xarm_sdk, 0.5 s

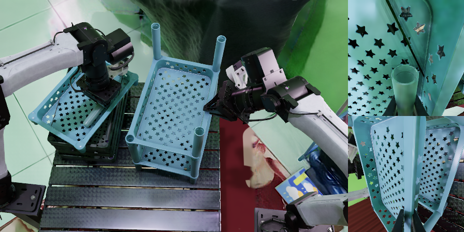R 223 -138 211, 11 71 -69, -9 -69 -72, 11. L 258 151 128, -7 2 -100, -44 -90 1, 19. Camera -220 -93 988, 47 5 -88, 11 -99 0
right.set_servo_cartesian([222.9, -138.4, 210.8, -133.8, -0.5, -8.3])
right.set_gripper_position(101)
left.set_servo_cartesian([257.6, 150.9, 127.8, 179.3, 4.1, -26.3])
left.set_gripper_position(174)

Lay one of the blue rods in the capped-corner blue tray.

right.set_servo_cartesian([213.8, -151.0, 185.4, -139.7, 3.0, -9.5])
right.set_gripper_position(0)
left.set_servo_cartesian([256.0, 156.6, 125.8, 180.0, 5.8, -25.7])
left.set_gripper_position(0)
